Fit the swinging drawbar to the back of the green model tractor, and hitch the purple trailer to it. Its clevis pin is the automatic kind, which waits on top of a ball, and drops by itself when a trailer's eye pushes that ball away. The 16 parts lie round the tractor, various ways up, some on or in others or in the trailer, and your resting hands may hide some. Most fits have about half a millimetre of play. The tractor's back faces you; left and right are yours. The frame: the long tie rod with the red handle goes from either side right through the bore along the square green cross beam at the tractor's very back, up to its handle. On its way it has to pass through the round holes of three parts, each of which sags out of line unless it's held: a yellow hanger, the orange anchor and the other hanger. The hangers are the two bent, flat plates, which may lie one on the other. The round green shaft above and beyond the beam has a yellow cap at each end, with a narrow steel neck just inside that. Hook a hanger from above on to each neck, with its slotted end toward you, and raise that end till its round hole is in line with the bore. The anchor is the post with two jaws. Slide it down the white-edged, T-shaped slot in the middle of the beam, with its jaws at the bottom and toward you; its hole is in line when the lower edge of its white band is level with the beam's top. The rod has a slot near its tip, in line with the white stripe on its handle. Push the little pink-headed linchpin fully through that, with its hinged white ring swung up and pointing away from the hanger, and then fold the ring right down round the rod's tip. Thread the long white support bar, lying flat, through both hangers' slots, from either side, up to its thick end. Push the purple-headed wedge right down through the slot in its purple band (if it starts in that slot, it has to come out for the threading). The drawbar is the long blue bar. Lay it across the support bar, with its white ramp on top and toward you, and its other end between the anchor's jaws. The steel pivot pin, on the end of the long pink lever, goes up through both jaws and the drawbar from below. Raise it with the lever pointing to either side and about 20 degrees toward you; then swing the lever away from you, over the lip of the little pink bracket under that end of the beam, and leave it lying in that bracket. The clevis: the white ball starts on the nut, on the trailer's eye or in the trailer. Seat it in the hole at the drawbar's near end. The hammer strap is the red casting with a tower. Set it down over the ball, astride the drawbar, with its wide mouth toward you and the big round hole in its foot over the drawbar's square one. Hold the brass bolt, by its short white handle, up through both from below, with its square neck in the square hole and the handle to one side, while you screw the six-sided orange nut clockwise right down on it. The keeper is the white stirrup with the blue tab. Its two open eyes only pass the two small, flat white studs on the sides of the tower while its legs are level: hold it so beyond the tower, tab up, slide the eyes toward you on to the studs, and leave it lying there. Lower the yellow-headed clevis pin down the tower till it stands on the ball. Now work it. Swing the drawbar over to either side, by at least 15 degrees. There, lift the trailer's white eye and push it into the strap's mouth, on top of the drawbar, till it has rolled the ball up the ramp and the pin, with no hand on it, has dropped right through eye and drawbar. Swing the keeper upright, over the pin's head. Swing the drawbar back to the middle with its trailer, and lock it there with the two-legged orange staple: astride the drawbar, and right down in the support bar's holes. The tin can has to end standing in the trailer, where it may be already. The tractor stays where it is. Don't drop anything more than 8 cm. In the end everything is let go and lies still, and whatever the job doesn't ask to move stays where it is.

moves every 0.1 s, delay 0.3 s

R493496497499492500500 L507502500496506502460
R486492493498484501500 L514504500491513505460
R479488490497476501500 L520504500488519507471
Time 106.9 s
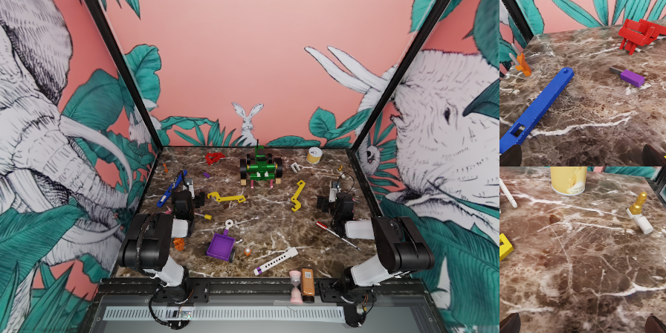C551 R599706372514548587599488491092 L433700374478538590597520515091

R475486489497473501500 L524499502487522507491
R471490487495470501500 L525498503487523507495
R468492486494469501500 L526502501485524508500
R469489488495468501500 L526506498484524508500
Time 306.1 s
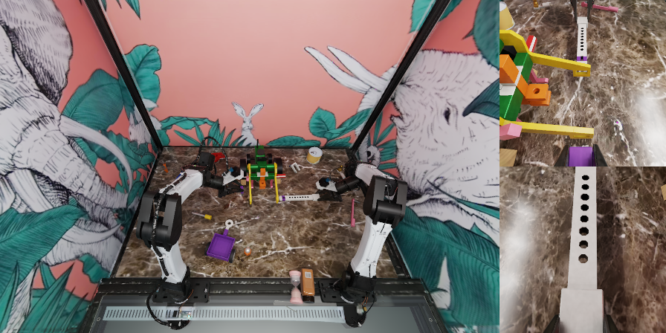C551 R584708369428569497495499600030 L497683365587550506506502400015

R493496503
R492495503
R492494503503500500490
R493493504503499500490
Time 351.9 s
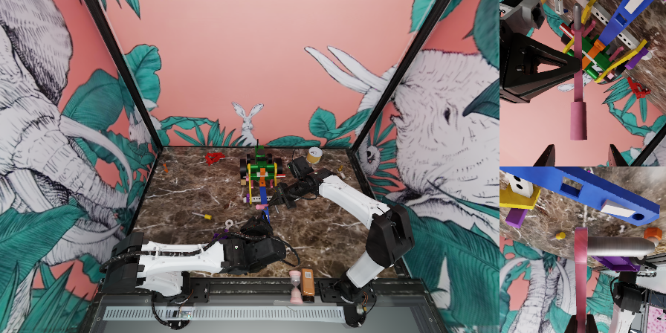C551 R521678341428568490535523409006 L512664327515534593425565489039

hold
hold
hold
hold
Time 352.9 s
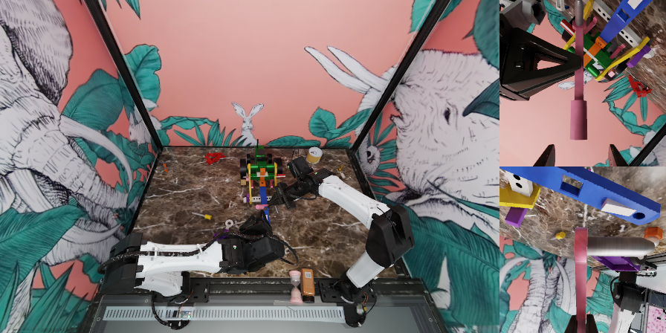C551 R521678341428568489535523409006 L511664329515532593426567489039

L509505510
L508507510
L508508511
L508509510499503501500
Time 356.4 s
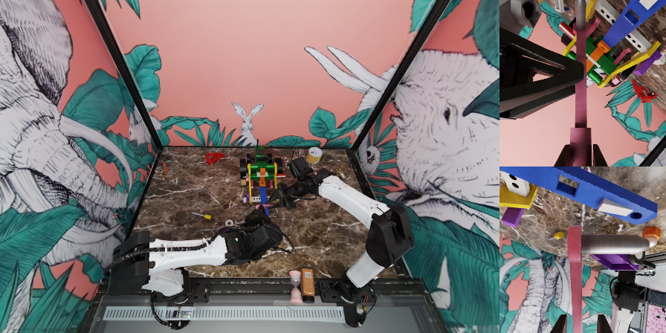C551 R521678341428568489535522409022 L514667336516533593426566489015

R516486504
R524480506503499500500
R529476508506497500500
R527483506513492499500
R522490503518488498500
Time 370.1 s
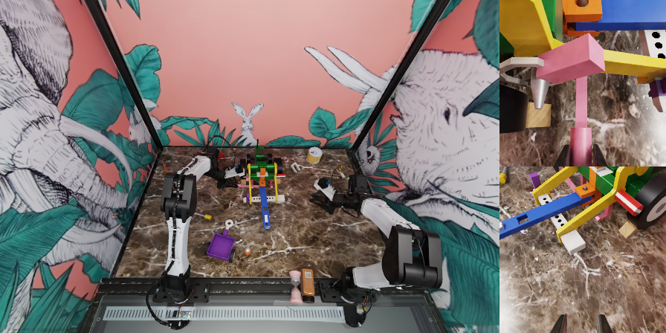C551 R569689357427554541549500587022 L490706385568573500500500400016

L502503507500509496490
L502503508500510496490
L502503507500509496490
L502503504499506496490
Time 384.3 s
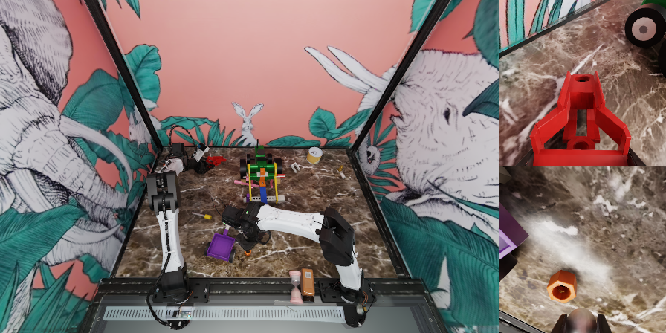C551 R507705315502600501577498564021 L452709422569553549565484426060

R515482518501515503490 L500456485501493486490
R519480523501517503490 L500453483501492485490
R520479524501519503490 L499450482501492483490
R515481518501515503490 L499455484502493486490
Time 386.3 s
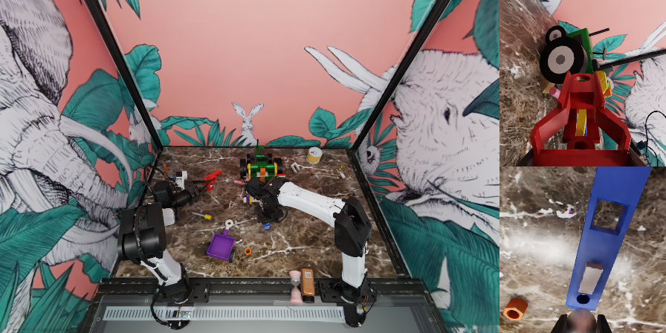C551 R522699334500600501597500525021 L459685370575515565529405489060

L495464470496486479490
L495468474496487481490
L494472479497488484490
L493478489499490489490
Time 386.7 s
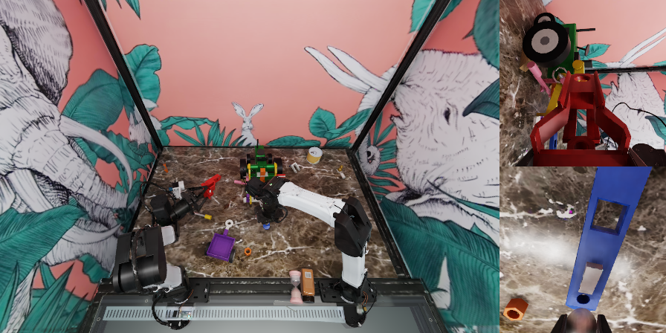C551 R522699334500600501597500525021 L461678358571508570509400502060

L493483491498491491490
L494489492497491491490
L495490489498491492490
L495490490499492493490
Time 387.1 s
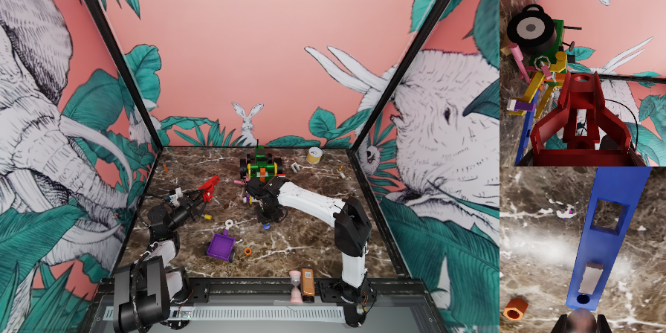C551 R522699334500600501597500525021 L462671351567502574495400507060

L495491492499493493490
L495491493499493494490
L496491492499494494490
L496491492500494495490
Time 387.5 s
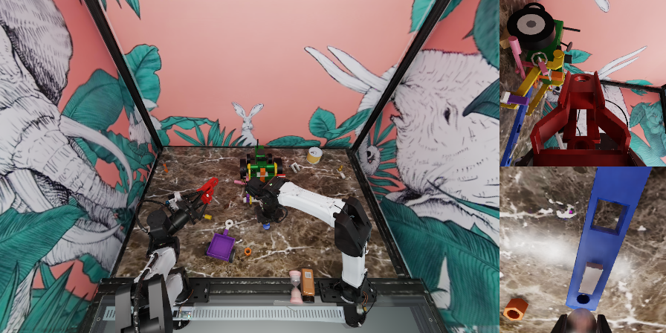C551 R522699334500600501597500525021 L461670347564501577488401511060

L496493495501494496490
L496496498501495497490
L495496500502495498490
L495494500503495499490
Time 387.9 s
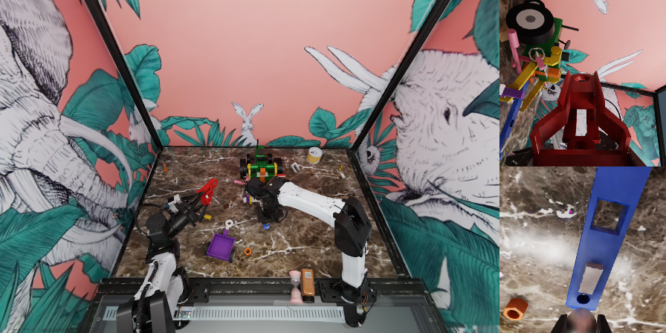C551 R522699334500600501597500525021 L462668345563500578483402514060

L495493500504495499490
L496493500504495500490
L496492500504496500490
L497491500504498501490
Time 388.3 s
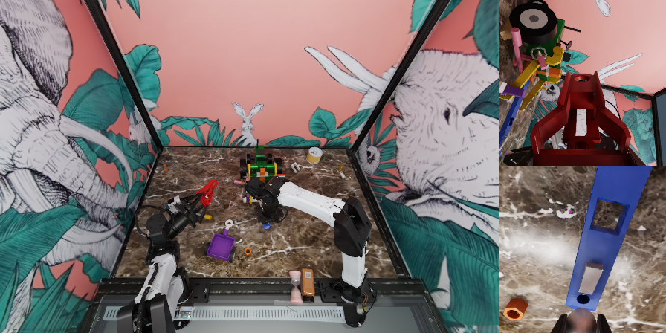C551 R522699334500600501597500525021 L461669345562501579481403516060

L498494500503499500490
L500496500
L500497500
hold
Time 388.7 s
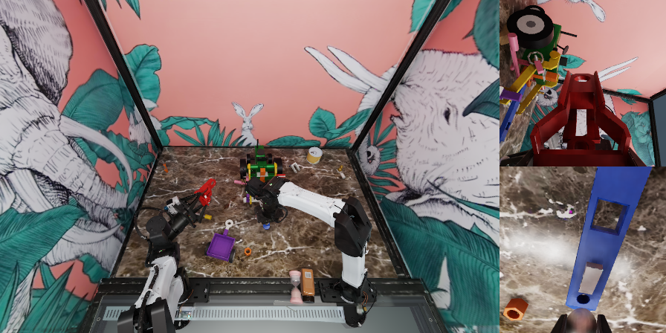C551 R522699334500600501597500525021 L460668345559499581480403514060

hold
L501502500
L501502500
hold
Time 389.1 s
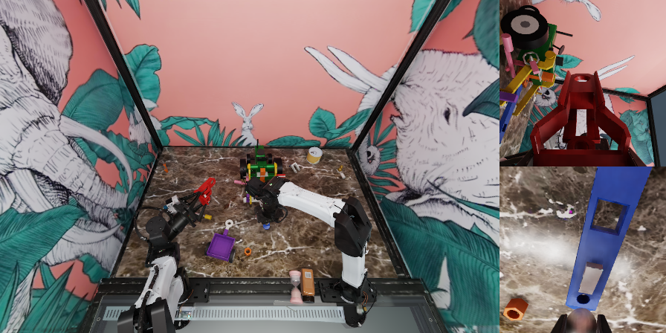C551 R522699334500600501597500525021 L460667345559497581480403512060

hold
hold
hold
R501503499
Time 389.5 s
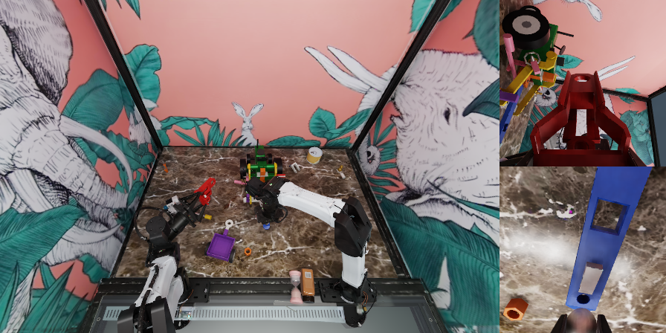C551 R522699334500600501597500525021 L460667345559498581480403512060

R501506499
R500507500
R498507502
R496508503
R497507503
R497505503
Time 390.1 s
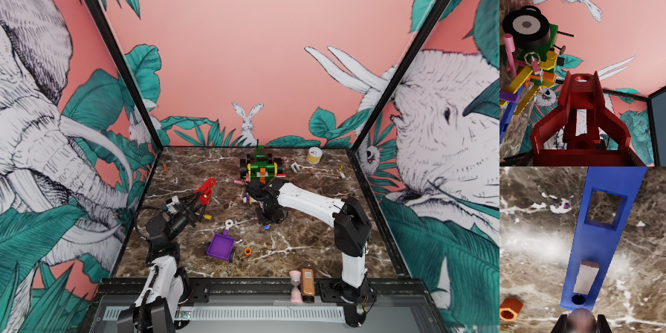C551 R523700333501600500597499525021 L460667345559498581480403512060

R496503504
R496502503
R496502503
R497502502
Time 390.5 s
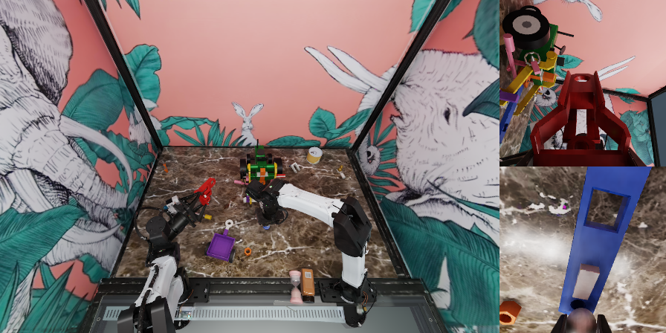C551 R523702333501600500597499525021 L460667345559498581480403512060

R498502501
hold
hold
hold
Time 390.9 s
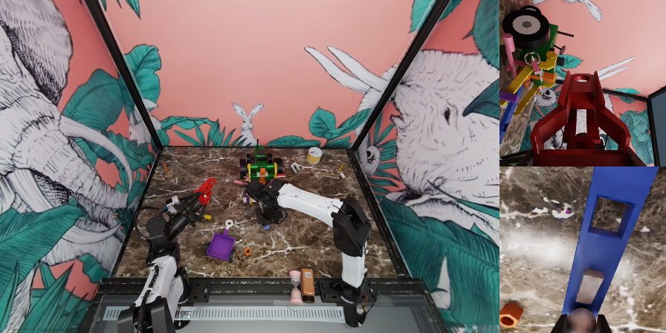C551 R522702333500600501597499525021 L460667345559498581480403512060

hold
R501500500500500500514
R501500500500500500512
R500500500500500500510
hold
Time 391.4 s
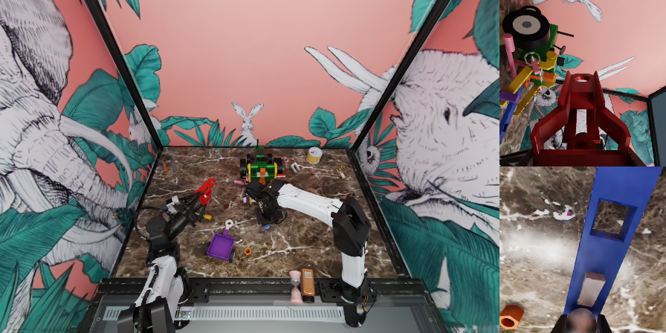C551 R522702333500600501597500525022 L460667345559498581480403512060

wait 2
R500489500
R500478500
R499467501500502504527
R497458502501503508527
R496459501501505514515
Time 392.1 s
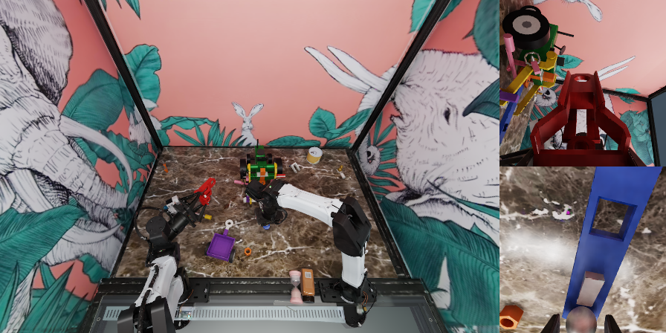C551 R522702333500600501597499525033 L460667345559498581480403512060

R495459503502508521500
R493459506503510526500
R491464506503510528500
R486467507503510528500
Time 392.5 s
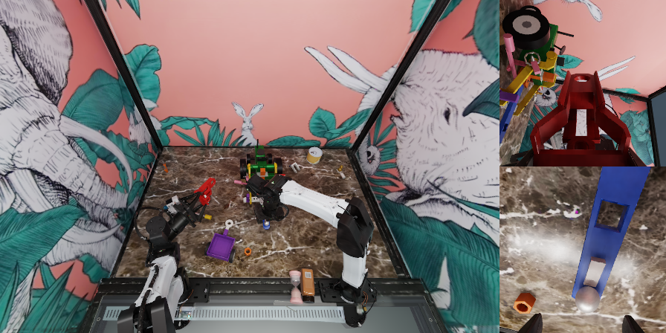C551 R521695334494600501597505524059 L460667345559498581480403512060

R483467508504510529500
R481465510505510531500
R482463511505510532500
R481461512505510532500
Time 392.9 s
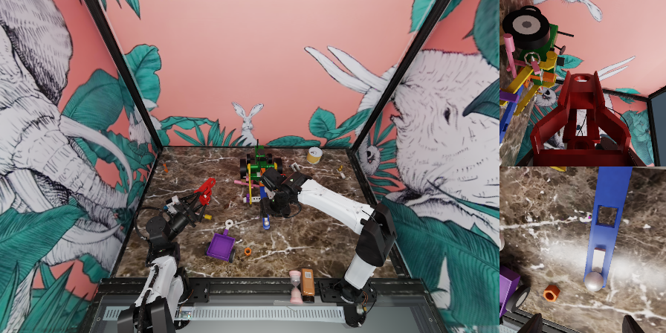C551 R522687335473596505596526514059 L460667345559498581480403512060

R480459513506509532500
R480458512506509532500
R481457512507509533500
R481455513507509533500
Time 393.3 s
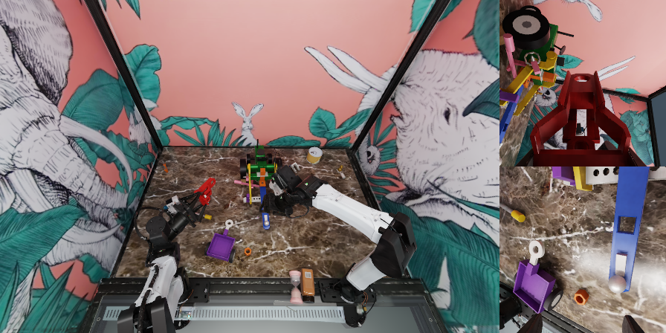C551 R520681337452587511588548504059 L460667345559498581480403512060

R482452514507509534500
R482453514508508531500 L513493498500498499490
R484455512508507528500 L526487495500495498490
R486456511508506526500 L535481494500493497490
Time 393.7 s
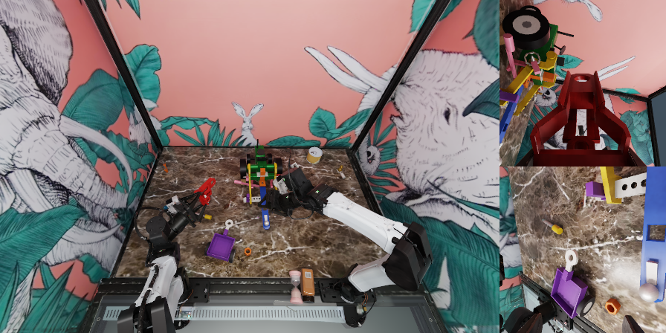C551 R517676339433572519573568496059 L460667345559498581480403512060

R489460509507505521500 L521488500497490497490
R490460509507504521500 L514494507494485496490
R491459508507504521500 L515495509494482496490
R491459506508505523500 L525487504497483496490
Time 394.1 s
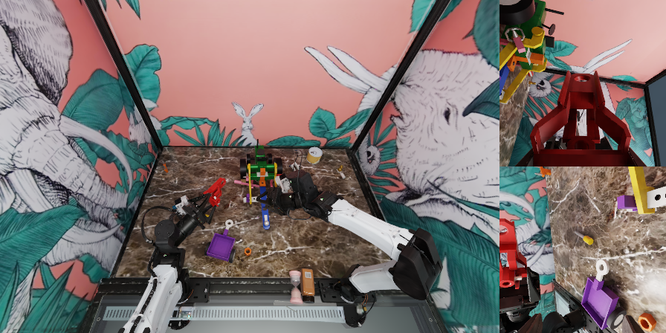C551 R514671341422557526557582492059 L473661340563492577479403508060

R493462505508504520500 L515483506499483496490
R494464504508502516500 L511484510500480496490
R495466504507501512500 L513486510501479495490
R496470502507500509500 L524483504502482494490
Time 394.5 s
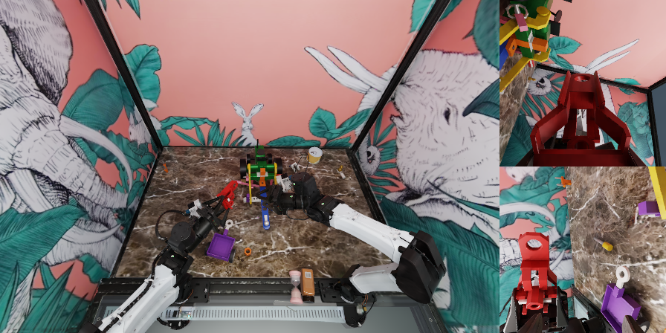C551 R512667342417546531545589490059 L485662338560496580476404513060

R497474501506499507500 L517477505504484493490
R498475501506499507500 L509473507506483491490
R498478500506499506500 L505473506507484490490
R498483500504499504500 L509479504505488491490
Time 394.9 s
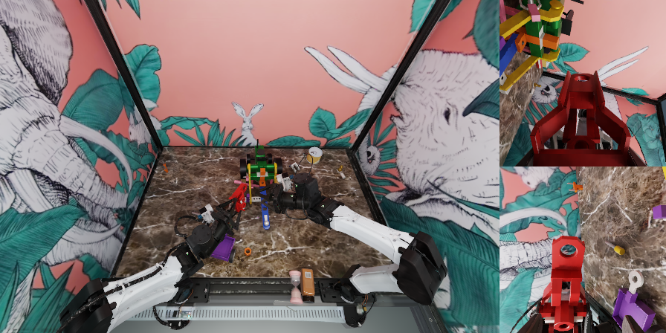C551 R511665344415540534539591490059 L496665337552502585478404516060

R498491500502500502500 L510482502505491492490
R499497501 L507481503504491492490
L507483502504493493490
R500499502 L507484501503494494490
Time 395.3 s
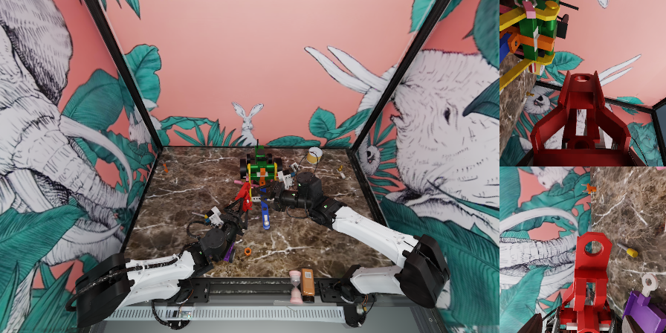C551 R511659344413534535535594495059 L500664338543499590474404511060

L507487501503495495490
L508489501502496496490
L509491501502497497490
L507491501502498497490
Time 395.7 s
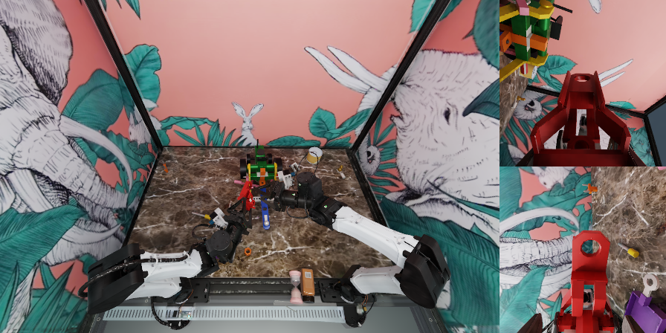C551 R511659344413534535534594495059 L503663338537496593470405508060

L505491501502498498490
L503491501
L503491501
L504492501
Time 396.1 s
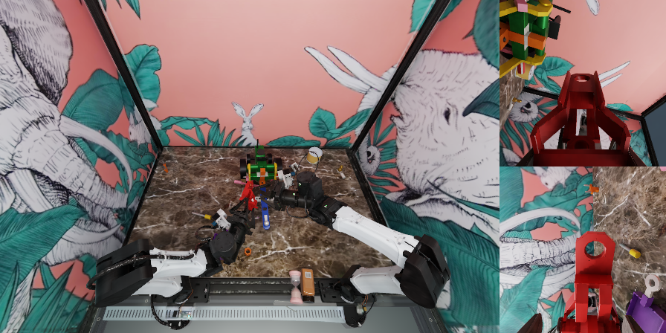C551 R511658344413533535534594495059 L504663337535494594468405506060

L504493501
L504495501
L502498501
hold
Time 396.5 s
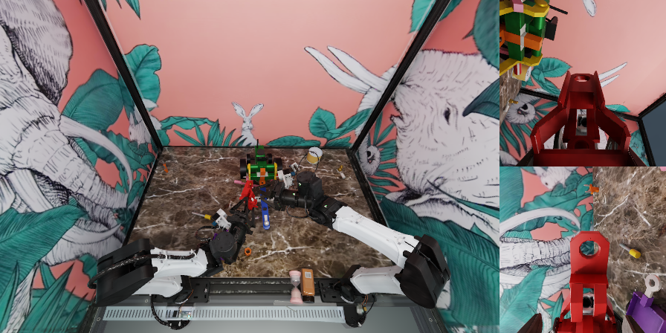C551 R511658344413533535534594495059 L505661338534493594467406505060

hold
hold
R493504503
R488506505
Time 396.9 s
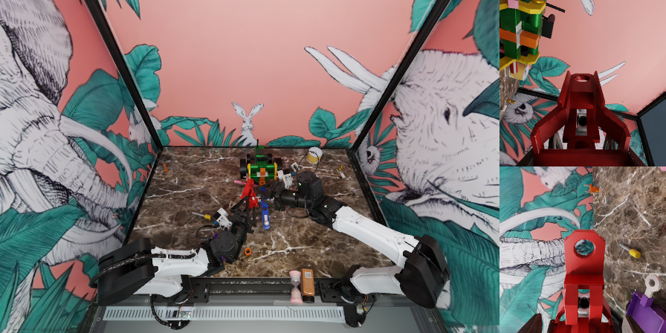C551 R511658344413533535534594495059 L505660338533492594466406504060

R486506507
R487503504
R488498504
R489496503503499502500
R488496504503499502500
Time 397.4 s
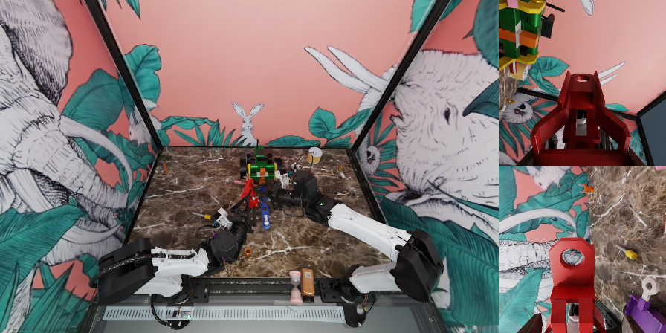C551 R508662346413536535536593493059 L505660338533492594466406504060

R489498503502500502500
R488498502
R490498502
R492496502
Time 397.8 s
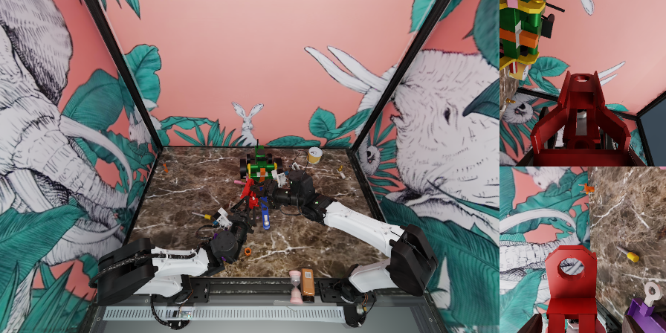C551 R506662347413536534536593493059 L505660338533492594466406504060

R495495501
R496495500
R497496499
R497496499
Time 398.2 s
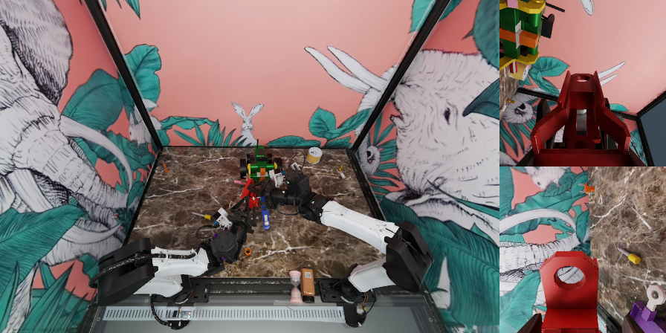C551 R504663348413536534536593493059 L505660338533492594466406504060

R497497499
R498498500
R499500500
hold
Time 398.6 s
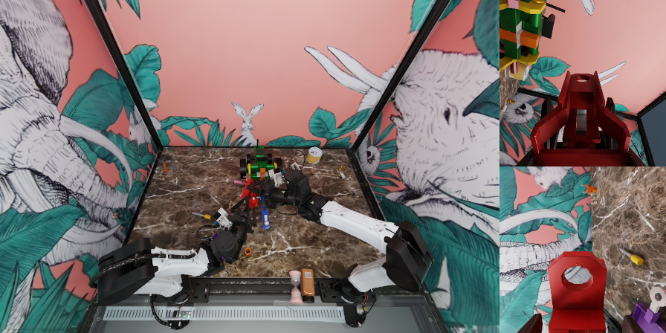C551 R503662348413534535535594494059 L505660338534492594467406504060

hold
hold
R500502499
hold
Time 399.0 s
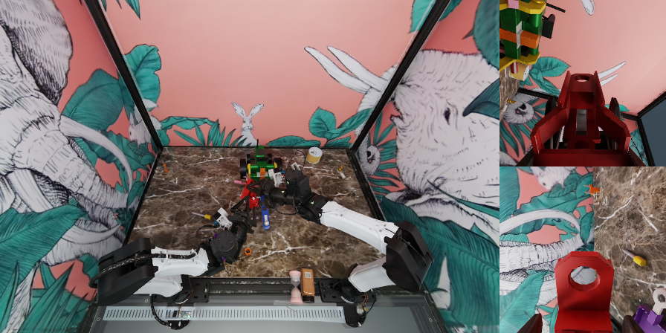C551 R503661348413533535534594495059 L505660338534493594467406504060

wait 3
R501502500500500500460
R501501500500500500460
R501501500500500500460
R501501500500499500465
R501501500500499500465
